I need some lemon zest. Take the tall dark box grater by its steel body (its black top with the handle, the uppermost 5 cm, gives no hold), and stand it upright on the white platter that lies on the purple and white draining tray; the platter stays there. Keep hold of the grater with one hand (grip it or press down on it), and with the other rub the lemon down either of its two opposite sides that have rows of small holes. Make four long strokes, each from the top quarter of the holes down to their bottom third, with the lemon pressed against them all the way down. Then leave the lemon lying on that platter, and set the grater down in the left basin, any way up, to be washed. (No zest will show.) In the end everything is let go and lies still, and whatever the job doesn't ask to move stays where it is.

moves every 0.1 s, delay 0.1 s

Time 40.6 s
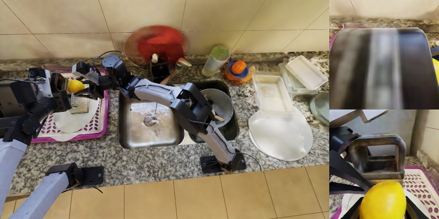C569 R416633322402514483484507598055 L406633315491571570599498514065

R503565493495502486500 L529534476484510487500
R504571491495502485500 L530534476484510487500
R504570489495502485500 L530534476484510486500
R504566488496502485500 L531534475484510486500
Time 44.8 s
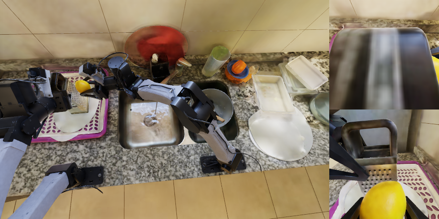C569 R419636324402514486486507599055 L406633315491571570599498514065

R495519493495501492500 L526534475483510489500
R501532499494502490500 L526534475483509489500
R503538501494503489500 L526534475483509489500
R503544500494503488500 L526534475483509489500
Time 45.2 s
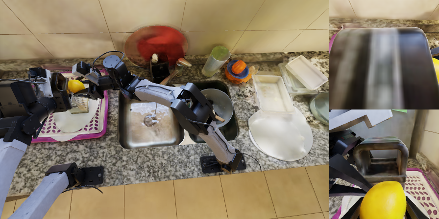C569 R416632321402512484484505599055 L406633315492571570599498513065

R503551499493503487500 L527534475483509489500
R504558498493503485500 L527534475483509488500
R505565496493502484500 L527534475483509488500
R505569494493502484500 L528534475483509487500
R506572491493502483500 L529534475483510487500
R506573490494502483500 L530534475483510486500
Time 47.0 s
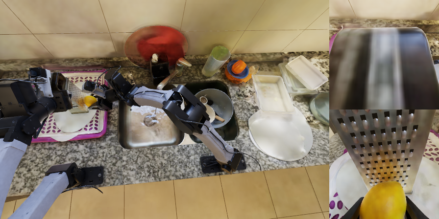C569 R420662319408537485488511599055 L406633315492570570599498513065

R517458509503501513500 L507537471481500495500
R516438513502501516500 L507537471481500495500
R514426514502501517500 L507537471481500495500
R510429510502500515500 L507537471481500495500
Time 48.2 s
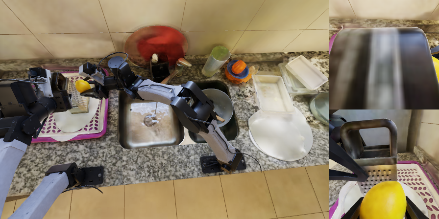C569 R419636324402514485486507599055 L406633315492570570599498513065

R495515494496501493500 L525534474483509490500
R501528500494503491500 L525534474483509489500
R502535501494503490500 L526534474483509489500
R503541500494503489500 L526534474483509489500
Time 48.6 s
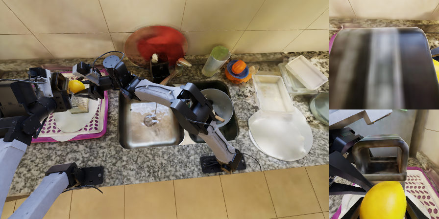C569 R416633321402513484484506599055 L406633315492570570599498513065

R503547499494503488500 L526534474483509489500
R504555497494503486500 L527534474483509488500
R504562496493502485500 L527534474483509488500
R505569494493502484500 L528534474483509488500
R506573492493502484500 L529534474483509487500
R506574490494502483500 L529534474483509487500
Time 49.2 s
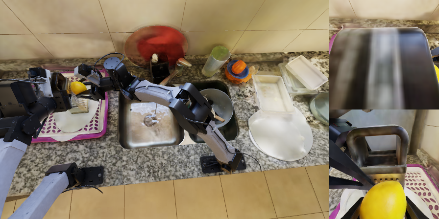C569 R417638322402515484485507599055 L406633315492570570599498514065

R506568489495502483500 L530533474483509486500
R506559488497502484500 L530533474483509486500
R506555487497501484500 L531533474483510485500
R506551488497501484500 L531534474483509485500
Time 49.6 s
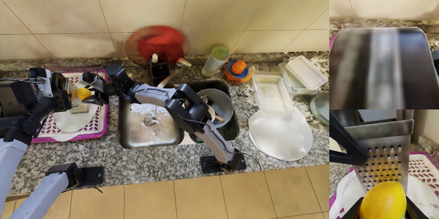C569 R417648321404521484486510599055 L406633315492570571599498514065

R506553487497501483500 L531533474483510485500
R507552486497501482500 L532533474483510485500
R507550486497501483500 L532533474483509485500
R506546486497500484500 L532533474483509485500
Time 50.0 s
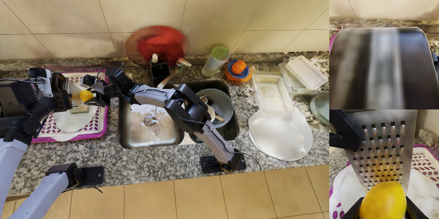C569 R418653321405527485488510599055 L406633315492570571599498513065

R505544486497500484500 L533533474483510484500
R505543485498499484500 L534533474483510483500
R504539485498499485500 L536533474483510483500
R503534486499499487500 L536533474483511482500
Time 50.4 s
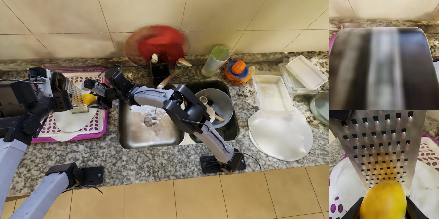C569 R419659320407534485489511599055 L406633315492570571599498513065

R502529487499499489500 L536533474483511482500
R502527487499499490500 L536533474483511482500
R501527487498500490500 L536533474483511482500
R501526486498500491500 L536533474483511483500
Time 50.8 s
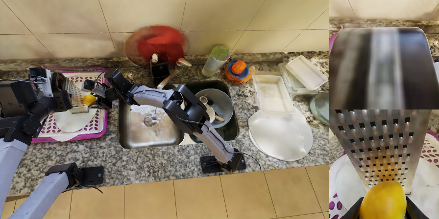C569 R419661320408537485489511599055 L406633315492570571599498513065

R501526486498500491500 L536533474483511483500
R501526487498499491500 L536533474483510482500
R501526486498499491500 L536533473483510483500
R501526486498499491500 L536533474483511483500
R501526486498500491500 L536533474483511483500
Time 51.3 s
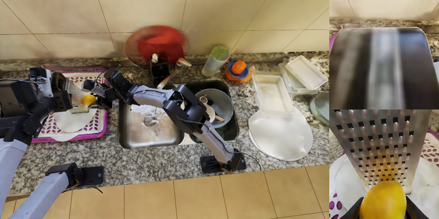C569 R419661320408538485489511599055 L406633315492570571599498513065

R501526486498500492500 L536533474483510483500
R506516493499500494490 L525535473482507487490
R511506499500501497490 L514537471481503492490
R516493503501501502490 L509529478485502494490
R521480506502501507490 L504521484489500497490
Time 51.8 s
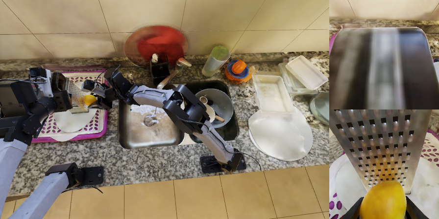C569 R420662320409538485489511599055 L406633315492570571599498513065

R518473507504500507490 L504510492495500497490
R514466508505500506490 L504499499500501498490
R510468509505500504490 L502486499500500498490
R509470505505500503490 L501474500
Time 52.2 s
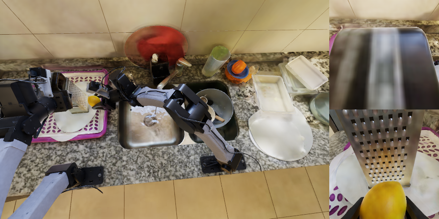C569 R423663320408536486489511599055 L406633315492570571599498513065

R509472504505499502490 L500459501500500498490
R509472504506499502490 L499446503
R509473505505499502490 L499443506506500500490
R510473505505499501490 L497442508507500500490
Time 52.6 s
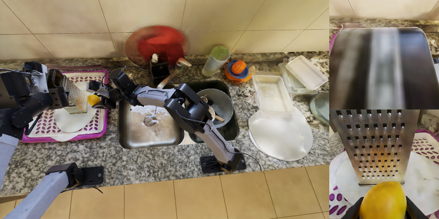C569 R423662321408535486488508599055 L407626315493574567599497513065

R510474506505499500490 L497445509507500500490
R510473505505499500490 L497445510506500500490
R510473505504499500490 L497443514508501501490
R509472505504499500490 L498441516509501501490
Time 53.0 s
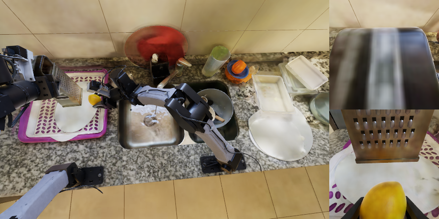C569 R423662321408536486487506599055 L405613318493572569599497514065

R508471505504500500490 L497444517509501501490
R508470505504500501490 L497443518509501501490
R508469506504500501490 L497443520510501501490
R508469506504500501490 L498446519510501501490
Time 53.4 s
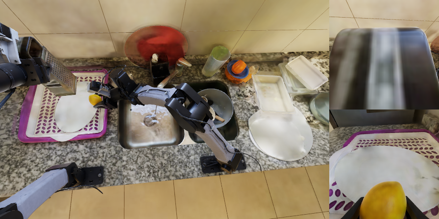C569 R424662321408537486486505599055 L404600324492570571599497515065

R505471505503502500490 L498447518511501501490
R501472504503505499490 L498448517510501501490
R498474503502508497490 L498452514510501501490
R495475504502511496490 L499457511510501501490
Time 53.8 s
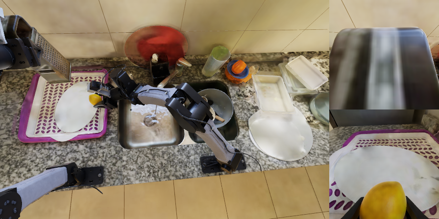C569 R424662322408538487488504599055 L403589330492567574599497514064

R492475501502512496490 L500468505508501501490
R491475499501512496490 L500475502507501501490
R492476501501513495490 L500478501507501501490
R493477504501514495490 L500478501507501501490
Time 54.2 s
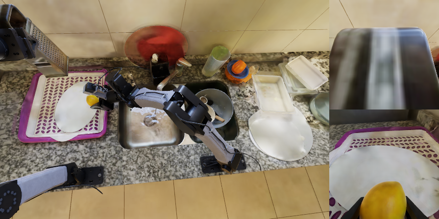C569 R421663320409541494495504600055 L403586332492566575599497514064

R494478506501514495490 L500477502508501501490
R495481505501515495490 L500477502508501501490
R495484504500515494490 L500476503509501501490
R495487504500515494490 L500476503509501501490
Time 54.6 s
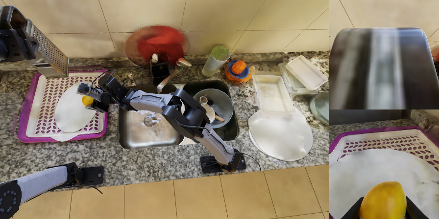C569 R417662320410544503505503600055 L403586331492567574599496514064

R495489504500515494490 L500476503509501501490
R496493505500515493490 L500476503509501501490
R497499505499515492490 L500476503509501501490
R497505505499515491490 L500476503509501501490
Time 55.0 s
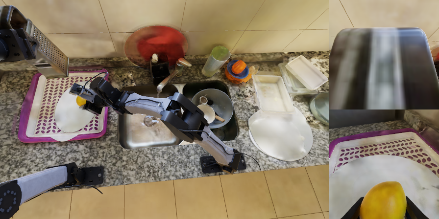C569 R412658318412546512515502599055 L403586331492566574599496514064

R498512504499515490490 L500479503508501501490
R499520504498515488490 L500485502506501501490
R500527504497515487490 L500488502505501501490
R500528505497514488490 L500489501504501501490
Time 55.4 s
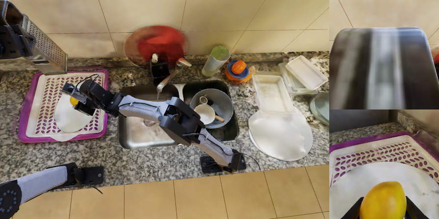C569 R408656318415548521525502597055 L403583332492564576599496514064

R505524506498512490490 L500489501504501502490
R507523507499510491490 L500489501504501502490
R507521508499508492490 L500491501504500502490
R505519508500507493490 L500492501504500501490
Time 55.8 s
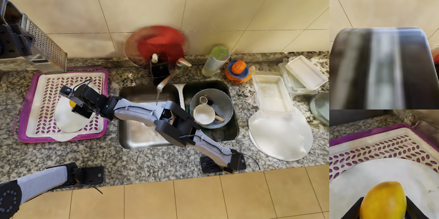C569 R406660317419552526532502595055 L403582332492564577599496513064

R505518507500506493490 L499492501504500501490
R506518505500505493490 L499492501504500501490
R505518504500505494490 L500492501504500501490
R505518504500504494490 L500492501504500501490
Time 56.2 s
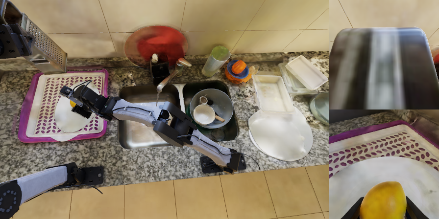C569 R405663318420553528534502594055 L403582332492564577599496513064

R505515504500504494490 L500492501504500501490
R506512504500504495490 L499492501504500501490
R507509504500504495490 L500492501504500501490
R507508504500504495490 L500492501503500501490
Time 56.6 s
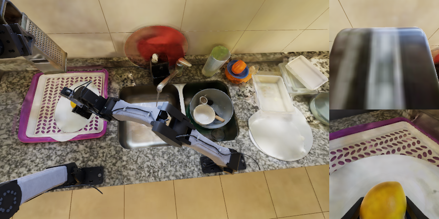C569 R405665318420553528534502594055 L403582332492563577599496513064

R507508504500504495490 L500493501503500501490
R507508504501504495490 L500493501503500501490
R508509504501503495490 L500493500503500501490
R508509504501503494490 L500493500503500501490
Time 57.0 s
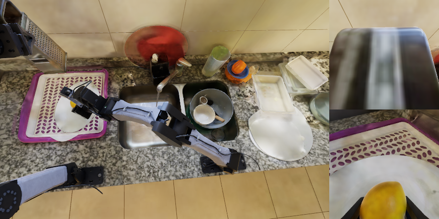C569 R405664319420553528534502594055 L403582332492563577599496513064

R508509503500503494490 L500493500503500501490
R508510503500503494490 L500493501503500501490
R508509504501503495490 L500493501503500501490
R507509504501503495490 L500493500503500501490
R507509504501503495490 L500494500
R507509504501503495490 L500494500
R507509504501503495490 L500494500
R507509504501503495490 L500494500
R507509503500503495490 L500495500
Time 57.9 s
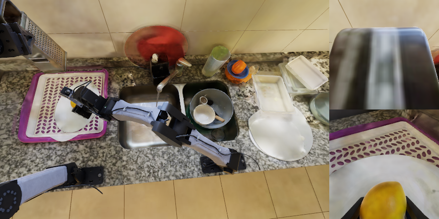C569 R405665319421554529535502594055 L403582332492563578599496513064

R506508502500502496490 L500494500
R504505501500501497490 L500494500
R503504500 L500494500
R502503500 L500495500
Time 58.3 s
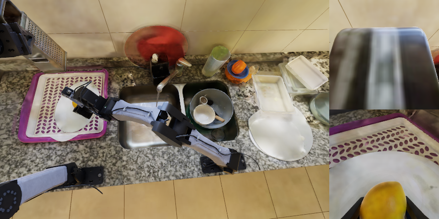C569 R406666319423556530537501593055 L403582332492563578599496513064

R502503500 L500495500
R502503500 L500495499
R502502500 L500495499
R502502500 L500495499
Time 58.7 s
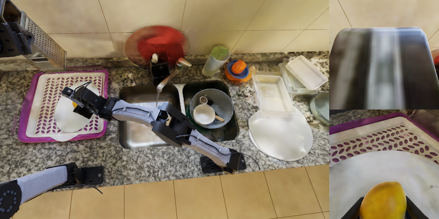C569 R406666319423556530537500593055 L403581332492562578599496513064

R502502500500501499525 L500495499
R502502500500501499525 L500496499
R502502500500500499517 L500496499
R501502500 L500495499
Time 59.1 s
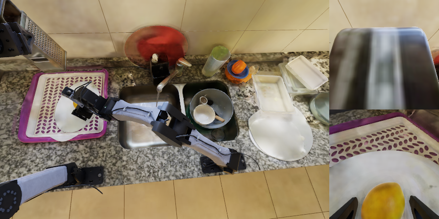C569 R406666320423556531537500593078 L403581332492562578599496513064

R501502500 L500495499
R501502500 L500496499
R507498497 L500496499
R512493495 L500496499
R519486492 L500496499
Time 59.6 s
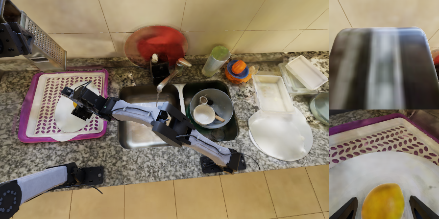C569 R407667319424557530537500593078 L403581332492562578599496513064

R521469491 L500496499
R523454491503500504500 L500496499
R522446492504500508500 L500497498
R522439492506500512500 L500498498
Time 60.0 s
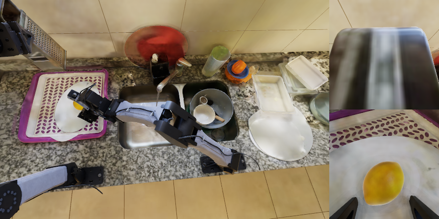C569 R414667316426561529537501593078 L403581332492561579599496513064

R522434493507500515500
R526435496507502514505
R529436500506503513505
R527443503506503511500
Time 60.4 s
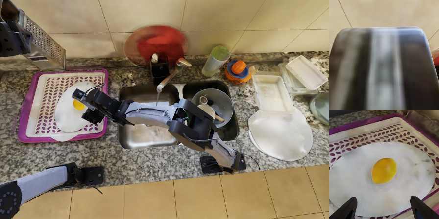C569 R422657313423556531537501593081 L403580332492561579599496513064

R532449508504505508500
R538455512502507504500
R545459516501508501500
R537467514500507501500
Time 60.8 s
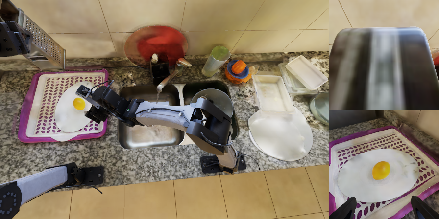C569 R429645313421551534540500592083 L403580332492560579599496513064

R540474511499507498500 L499502501
R545481508497507496500 L499502501
R553483508496508493500 L499502501
R545483508497507495500
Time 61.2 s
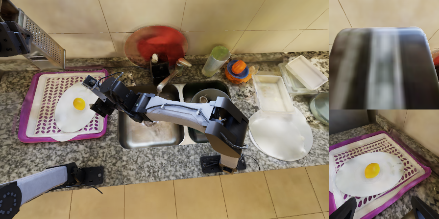C569 R438638317423551538545500590083 L403580332492560579599496513064

R545480508497508496500 L504504498499501500490
R547484505496508495500 L509506496499503500490
R555486505495509493500 L513508494498503501490
R546488505496508494500 L511505494499503501490
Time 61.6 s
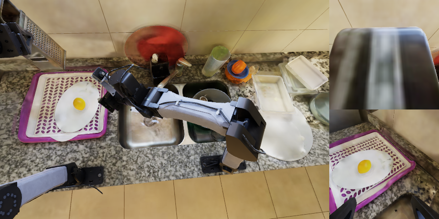C569 R448631320427554542550500587083 L404581331492561579599496512064

R547487503496508495500 L517506492499505501490
R550489500496509494500 L521510489498505501490
R557489500495510493500 L527514486498507501490
R548490500496509495500 L520510490498505501490
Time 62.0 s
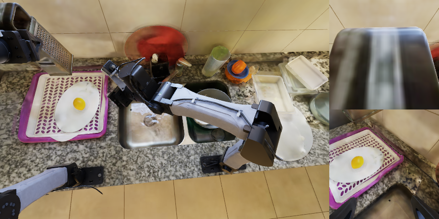C569 R459627322432557546556499583083 L410583329497562579600497506064

R548490499496509495500 L521511489498505501490
R551493496495510495500 L525513488498505501490
R558494496494511494500 L534519483497508501490
R549494496495509495500 L525515486498505500490
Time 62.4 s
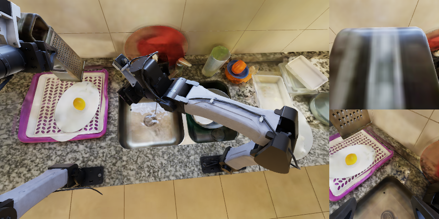C569 R470621323437560550562500579083 L419586325504563578600499496064

R549493496496510495505 L522512487498504500490
R551497494495511495505 L524513488498503500490
R559497494495513494500 L531517486498505500490
R550498495496511495500 L524515489497503500490
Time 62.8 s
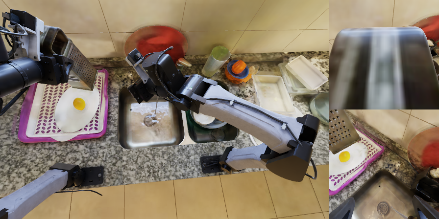C569 R479618324442562553567500574087 L428590321510564577599499488064

R551499495496512496500 L521514489498502500490
R553503494495513496500 L523514488498502500490
R560504494494515495500 L529519484497505501490
R550502494496512496500 L522514488497503500490
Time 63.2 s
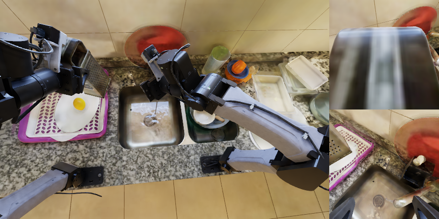C569 R493614325450564558575500566087 L440595316518565574597500477064

R549503493496512496500 L520514490498502501490
R552507493495513496500 L523515489498502501490
R560508494494515496500 L529518485498504502490
R549507493495512496500 L522514489497502501490
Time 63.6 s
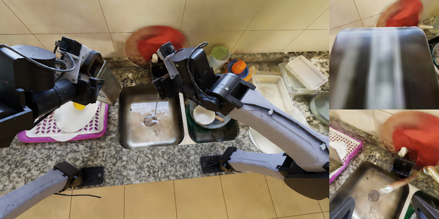C569 R505612325457565562582500557087 L450599311524567570594500467064

R549507493495512496500 L520514490498501501490
R550510493495512496500 L522515490498501501490
R558511494494514496500 L528520487497503502490
R548510492495511497500 L521517490497502502490
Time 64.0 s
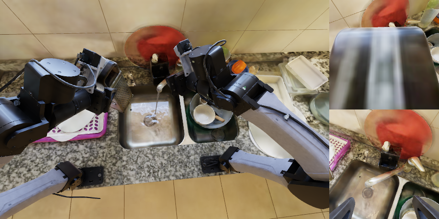C569 R517611327465567565588500547087 L460602307531568567591500459064

R545509490495510497500 L520519493497501502490
R547511489493510497500 L523523493497501503490
R554512489492512497500 L529529490497503504490
R542512487493508498500 L523525493497502504490
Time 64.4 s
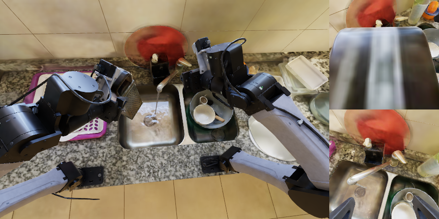C569 R531611329475569568594499535087 L468606302536568564587499451064

R538511484493506498505 L517529497497500503490
R540512483492505498505 L514532499498499503490
R548512483491507498500 L517540497498500503490
R536511483492504498500 L513532497498500503490
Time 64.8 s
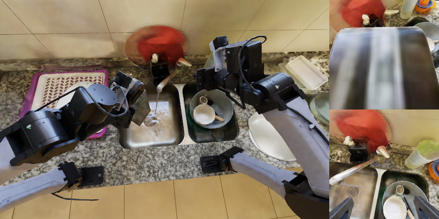C569 R544611330484571568597499524091 L475613299540570560584499446064

R529510481493502499500 L509534501499498502490
R528508481493502499500 L506538504500497502490
R531506482494503499500 L504542503500497502490
R526504483495502500500 L502545502500497502490
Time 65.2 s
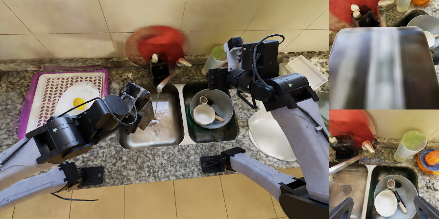C569 R555612329491575566599499515091 L479624298540571558583499444064

R518502483496500500500 L501543504501496501490
R512501484497499501500 L501538505501496500490
R506500485498498501500 L501539506501496500490
R502498486 L502541506501496500490
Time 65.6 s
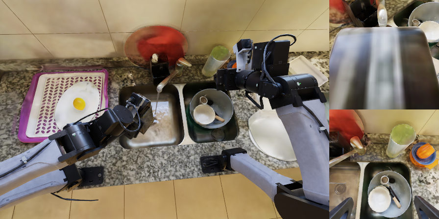C569 R562614328494577563599498511091 L479637297540572557582499443064

R500498487 L501541506501496501490
R500498487 L500544505500496502490
R501497488 L500543505501496501490
R501497488 L501540505501496500490
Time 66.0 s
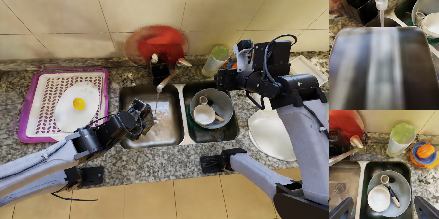C569 R562614328494578563599498512091 L479650297540572557582499443064

R501497488 L500542504501496501490
R501497488 L500543504501496500490
R501498488 L500534504501496500490
R500498489 L499529504501496500490
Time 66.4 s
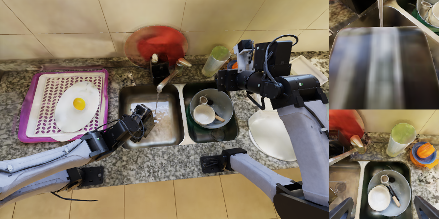C569 R562614327493578563599498513091 L479661298540572557583499444064

R500499491 L500524504501496500490
R500500492 L499524504501496500490
R500500492 L496527502500496502490
R500499492 L494526501500497502490
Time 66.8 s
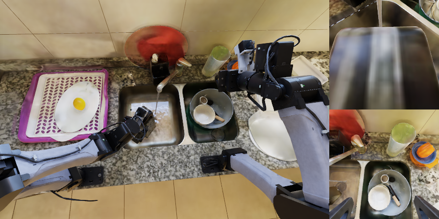C569 R562613327493577563599499513091 L480669298541571558583498444064

R500499492 L494524501500496502490
R500500492 L489524497498497505490
R500499492 L484526493496497508490
R500499493 L484522493496497508528
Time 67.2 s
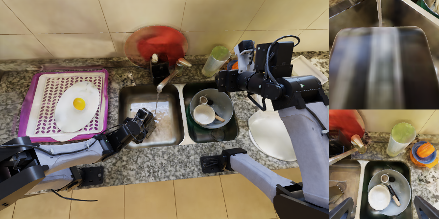C569 R562613327493578563599499513091 L481674298541570558583498444064

R500499492 L484522493495497509528
R500499492 L483523492495497509519
R500499493 L481525491494497510500
R500499493 L481525491494497510500
